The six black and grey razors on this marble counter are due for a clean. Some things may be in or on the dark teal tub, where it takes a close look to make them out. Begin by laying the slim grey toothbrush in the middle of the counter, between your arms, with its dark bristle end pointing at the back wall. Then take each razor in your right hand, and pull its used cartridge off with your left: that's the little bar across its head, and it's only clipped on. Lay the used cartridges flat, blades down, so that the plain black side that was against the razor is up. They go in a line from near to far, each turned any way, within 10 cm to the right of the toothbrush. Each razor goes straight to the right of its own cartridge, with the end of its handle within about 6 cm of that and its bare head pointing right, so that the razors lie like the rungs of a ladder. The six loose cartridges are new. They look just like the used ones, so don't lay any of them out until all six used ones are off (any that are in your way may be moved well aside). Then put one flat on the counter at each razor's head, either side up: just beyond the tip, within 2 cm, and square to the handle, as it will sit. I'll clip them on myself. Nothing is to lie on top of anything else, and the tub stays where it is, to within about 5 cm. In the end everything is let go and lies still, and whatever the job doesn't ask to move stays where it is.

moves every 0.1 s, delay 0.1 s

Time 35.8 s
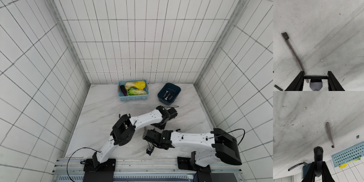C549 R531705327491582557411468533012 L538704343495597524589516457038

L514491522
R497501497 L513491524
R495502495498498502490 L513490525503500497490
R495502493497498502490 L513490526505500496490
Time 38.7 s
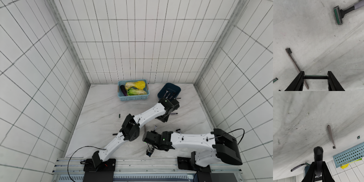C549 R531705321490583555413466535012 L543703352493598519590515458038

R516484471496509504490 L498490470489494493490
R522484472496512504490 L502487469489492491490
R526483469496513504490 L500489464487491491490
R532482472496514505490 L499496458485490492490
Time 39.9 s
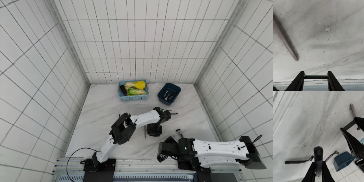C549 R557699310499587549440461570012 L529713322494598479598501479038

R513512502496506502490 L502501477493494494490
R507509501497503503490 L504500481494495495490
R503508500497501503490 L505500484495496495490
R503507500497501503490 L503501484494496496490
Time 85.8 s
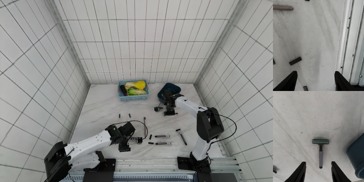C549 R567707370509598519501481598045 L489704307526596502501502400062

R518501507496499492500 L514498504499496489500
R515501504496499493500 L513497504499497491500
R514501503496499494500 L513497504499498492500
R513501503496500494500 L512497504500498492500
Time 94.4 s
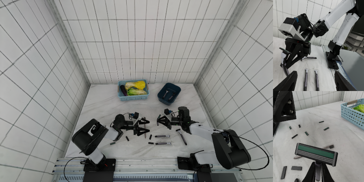C549 R538694345409535521527514595011 L523675327599496491490479403062

R477474468505486519490
R480474466504485518490
R486475476506488514490
R490474479507490512490
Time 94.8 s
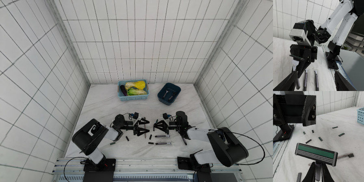C549 R531693334403522508512521597011 L523675326599496491490479403062

R492476480507491511490
R493481477505490510490
R494482479505491509490
R495482482505492509490
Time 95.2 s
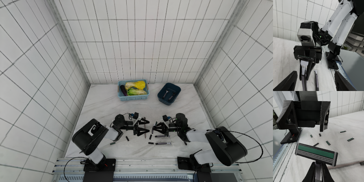C549 R529691329401517502506522597011 L523675326599496491490479403062

R497483485506494508490
R498484486506494507490
R498484487506494506490
R498485486506494506490
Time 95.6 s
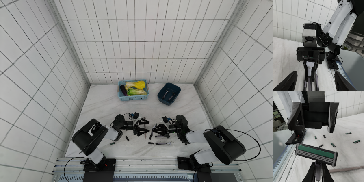C549 R528690326401514498501524597011 L523675326599496491490479403062

R498486486506494506490
R499487488506495506490
R499487491506496505490
R500487494506497505490
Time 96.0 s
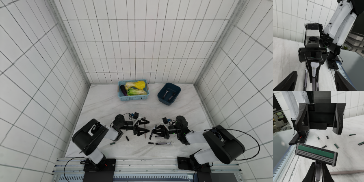C549 R527689323401512494497524597011 L523675326599496491490479403062

R500487494506497504490
R501487495506497504490
R501488495506498504490
R501489496506498504490
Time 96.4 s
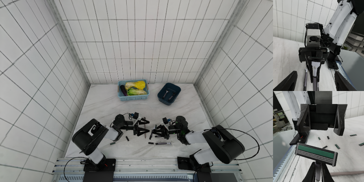C549 R527688323401511493496523597011 L523675326599496491490479403062

R500490497505499503490
R500493499504499502490
R500496500
hold
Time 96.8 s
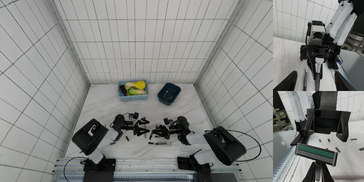C549 R527686322401508492494519598011 L523675326599496491490479403062

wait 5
L504499499500501500500
L508498499500502500500
L515496498501505499500
L521493497502506498500
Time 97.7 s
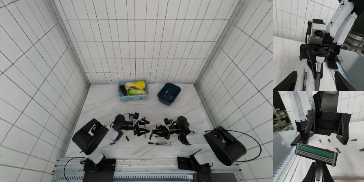C549 R527686322401508492493518598011 L524676326599497489489477403062

L521490498503506497500
L518489498503505497500
L515489499503504497500
L514490499503504497500
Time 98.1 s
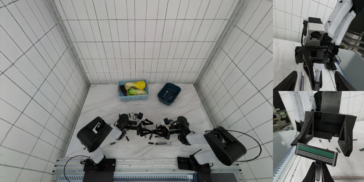C549 R527686322401508492494519598011 L529675325599497484484478404062

L513490499502503498500
L512491499502503498500
L510491500502502498500
L510492500502502498500
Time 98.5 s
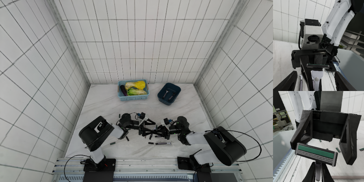C549 R527686322401508492494519598011 L532674324598496481480479404062

L510493500502503498500
L509493500502502498500
L507493501502502498500
L504493501
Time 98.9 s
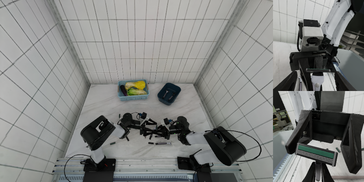C549 R527686322401508492494519598011 L534674324598496479479480404062

L504493501
L504493501
L503492501
L503493500
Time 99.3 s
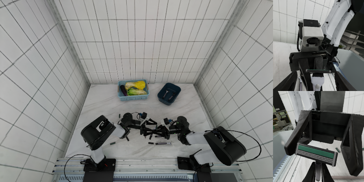C549 R527686322401508492494519598011 L535674324598495479478480404062

L502496499
L501497498
hold
hold
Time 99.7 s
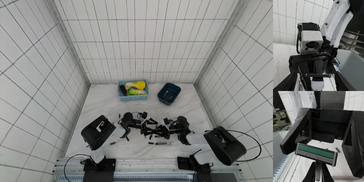C549 R527686322401508492494519598011 L535673324597495478477481404062

hold
L500499500500500500460
L500499500500499500460
L500499500500499500460
L500499501500499500464
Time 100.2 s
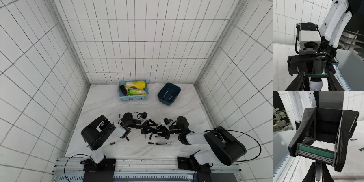C549 R527686322401508492494519598011 L535673324597495477477481405038

L500499501500499500464
L500500501500499500464
L500496502
L500493503
L501484505
L502476508
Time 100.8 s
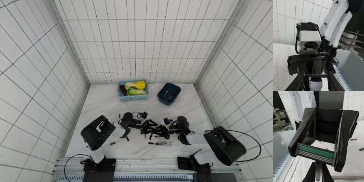C549 R527686322401508492494519598011 L535673324597495477477480405038

L503465510
R500502498 L503455512502500498490
R500504495 L502449512503500496490
R501506494 L500454510502500497490
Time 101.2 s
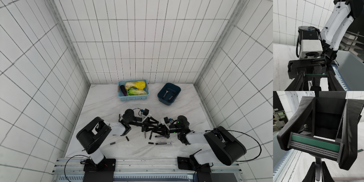C549 R527685324400508494495517598011 L537661326597494478477484404038

R501505494 L497478507
R501504495 L498492505496500503490
R500502497 L498497503497501503490
L497497503
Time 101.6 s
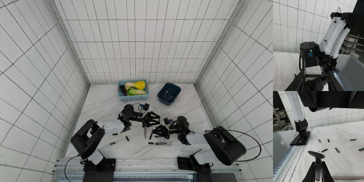C549 R527686322401508492494518598011 L538656328597494479478482404038

L497496502
L497496501
L497495501
L497495501
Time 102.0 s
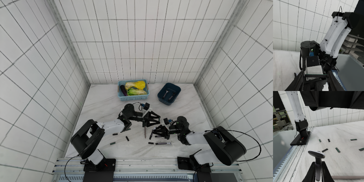C549 R527686322401508492494518598011 L538656328597495478478481404038

L497495501
L498497500
L499498499
hold
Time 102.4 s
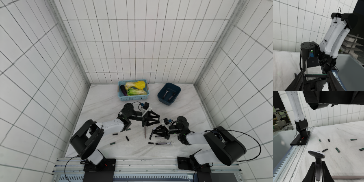C549 R527686322401508492494518598011 L537655329597495478477482404038

hold
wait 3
R501501502498501500490
R501501504496502499490
R502504508491504498490
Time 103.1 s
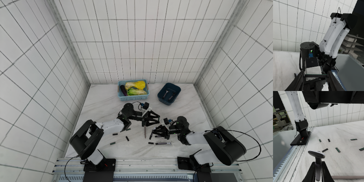C549 R527686322401508492494519598011 L537655328597495478477482404038

R503506512487506496490
R505509516482508494490
R506511521478511493490
R507509524477512493490 L501501502498499501490
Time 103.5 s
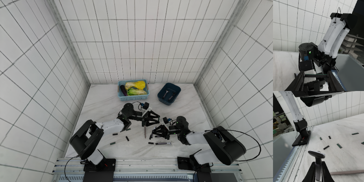C549 R528690323401512495499535594011 L537655328597495478477482404038

R507507524477512493490 L503502504496499502490
R507507523477513493490 L506504507491498504490
R508507522477513493490 L508507511486497506490
R509508521476513494490 L511512515481495509490
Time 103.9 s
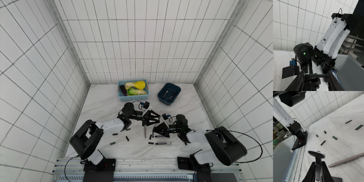C549 R530693328402519501512556582011 L538654330598495478478477405038

R510508521476513494490 L513518518476494512490
R510508520476513494490 L514523519473493514490
R509507518477513494490 L515528519472493516490
R510507517477513494490 L515531518471493516490
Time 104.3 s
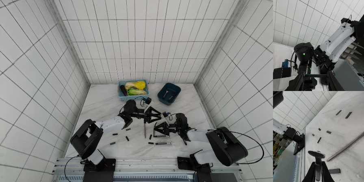C549 R532697332404526507524573564011 L540654335599500485486457411038

R510506516477513494490 L515532517471493516490
R511506516477513494490 L513534515471493516490
R511505515477513494490 L512535514471492516490
R511505514477514494490 L511535512472492516490
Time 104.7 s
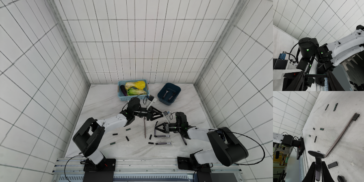C549 R535700335406533510534583544011 L543659339599509490498438422038

R511505512477514494490 L510535511472492517490
R511505511477514494490 L509536510473492517490
R511504512477514494490 L508537509473491517490
R511504511478514494490 L506539508473491517490
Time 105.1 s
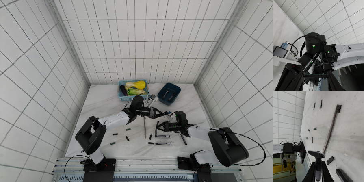C549 R537703337410542512543588519011 L546664343598520494512422439038

R511504510478514494490 L505540506473490517490
R511505508477515494490 L504540506474490517490
R511505508477515493490 L503540504474490517490
R511505508477515493490 L502541503474489518490
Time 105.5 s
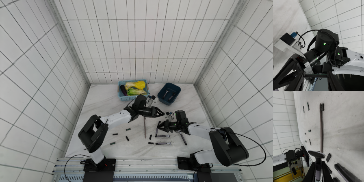C549 R540706338414549512549587493011 L547671346595532497529413460038

R511505508477515493490 L500542502475489518490
R511506506477516493490 L499542501475489519490
R511507504476516492490 L497543500475489519490
R511507504476516492490 L496543499476488519490
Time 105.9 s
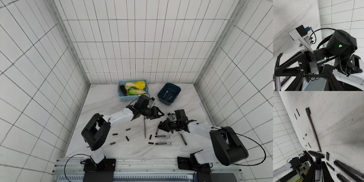C549 R542708339420558512551578465011 L547679347588547499546412486038

R511506504476516491490 L494544496476488519490
R510506503477517491490 L492545495476487520490
R510506501477517490490 L491544494477487520490
R510507500477517490490 L490544494478487521490
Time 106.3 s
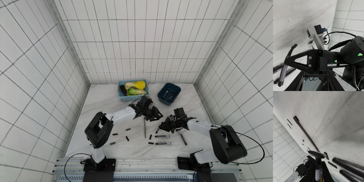C549 R545710340426566510549564441011 L545686347580559498559420510038

R510506501477517490490 L488544492478487521490
R509506500478517489490 L486544491478486522490
R509505499478517489490 L484545489478486522490
R509504498479518488490 L482544488479486523490
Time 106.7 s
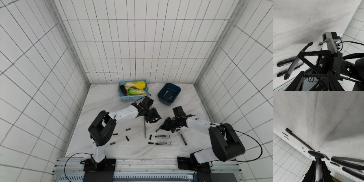C549 R546712340433574506543546423011 L543694347570571496569434531038

R510504498479518488490 L481544487480486523490
R510504497479519487490 L479543486480485524490
R510504497479519486490 L478542485481485525490
R511503496480519485490 L476541484481485525490
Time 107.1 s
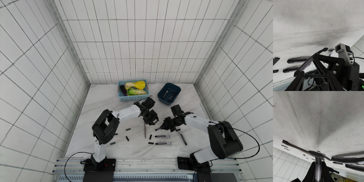C549 R548713341440580503535530411011 L539701345559581494573451547038

R511503496481519485490 L474540483482485526490
R512502495481520484490 L472539482483486526490
R513502495482521484490 L471538481483486526490
R513502495482520483490 L474538482485488524490
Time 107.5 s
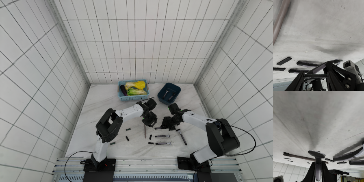C549 R549714341450587500521511403011 L535707344545589490572471563038

R513503495484519484490 L476537483486491522490
R511503494487514487490 L481531485489494517490
R511505493488511488490 L484529486491496514490
R510506494489509489490 L487526487492498512490
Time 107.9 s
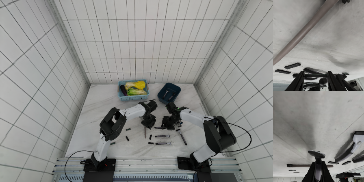C549 R551716340461592495504496400011 L531713342533593485569487571038

R509506496490507490490 L489525488492499510490
R508506496492505492490 L489524488493499509490
R507506495492503493490 L489522488493500509490
R506506495493502494490 L489520488494500509490
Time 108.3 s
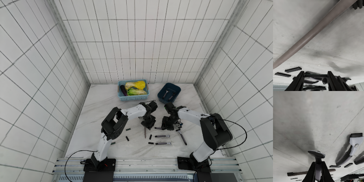C549 R552719340465593491498490401011 L531716342531594484569490572038

R506503496494501495490 L489520488494500508490
R506502496495500495490 L489519488494500508490
R505501496495500495490 L489518488494500508490
R506501496495500496490 L489518488494500508490
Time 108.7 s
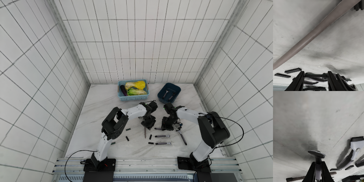C549 R552720340466593489498487401011 L531716342530594484569490572038

R506500495496500496490 L489518488494500508490
R506498495496500496490 L491515489495500507490
R506498495496500496490 L493509492497500504490
R506498495496500496490 L496503495
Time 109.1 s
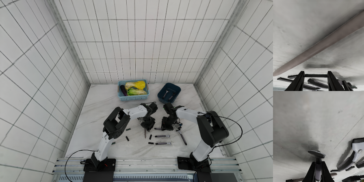C549 R552721340467593488498486401011 L529720339524595480569497572038

R506498495496500496490 L497501498
R505498496497500497490 L497501498
R504499496497500498490 L497501498
R503500497 L498501499
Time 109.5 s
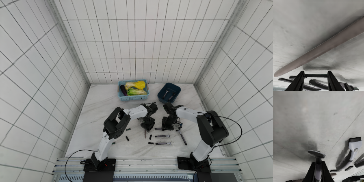C549 R553720340469594486497484401011 L528721339524595479569498572038

R502500498
hold
hold
hold
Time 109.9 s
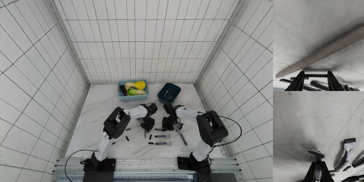C549 R553720339470594484497482402011 L528721339523595479569499572038

hold
R499500501501500500514 L500498500500500500514
R499500501501500500512 L500499500500500500511
R499500501501500500510 L500499501500500500510
hold
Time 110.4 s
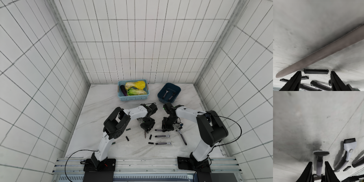C549 R553720339470594484497482402023 L528721339523595479569499572048

hold
hold
R501496502502501501500 L501494501501500499500
R502493503503501501500 L500490502502500498500
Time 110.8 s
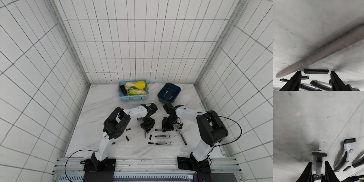C549 R553720339470594484497483402023 L528721339523595479569499572048

R503486509506500502500 L499479504504499496500
R504479515510499502500 L498468505505498493500
R506471530513495500523 L499459508507497489514
R507466543515492498523 L500456512508496485514
R507469547514488496513 L502465515506495483509
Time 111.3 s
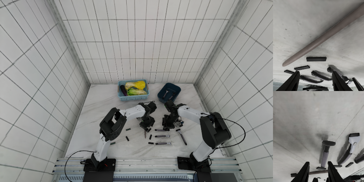C549 R553713347468595495499495400045 L526711340530594485568490573061

R510477542511487493500 L505473515505496482500
R512487535506486491500 L508479515504496482500
R511495521502489492500 L509484511503498485500
R512494523503488492500 L510481513504498483500
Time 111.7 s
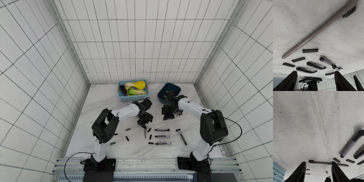C549 R554705362473596505510508401046 L525706343542590489562480576062

R513492526504487491500 L510477515505498481500
R514489535506485490500 L508474517506498478500
R516489540507484489500 L508470518507498477500
R518491538507483488500 L508468518508499475500
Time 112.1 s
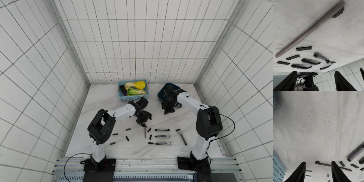C549 R557700373479597509523514404046 L525703347555583494555469577062

R519493534505484488500 L508468517508499476500
R521496534505483487500 L506466516509500475500
R522497536505483486500 L505462517511500475500
R521499532504484487500 L504463515511501476500
